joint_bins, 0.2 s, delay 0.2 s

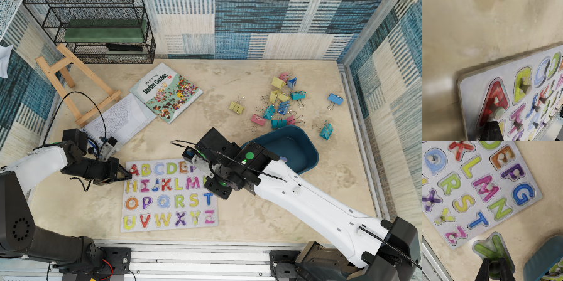R joints 49 89 74 -59 -4 -13, 212 -44 137, 12 25 -96, 88 -47 -2, 8. L joints 11 97 47 -45 39 9, 249 244 18, 3 -64 -77, 6 -76 64, 0. Camera 47 -41 791, 40 2 -92, 2 -100 -1

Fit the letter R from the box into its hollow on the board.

130 138 139 122 119 102 3 128 128 128 128 128 128 0
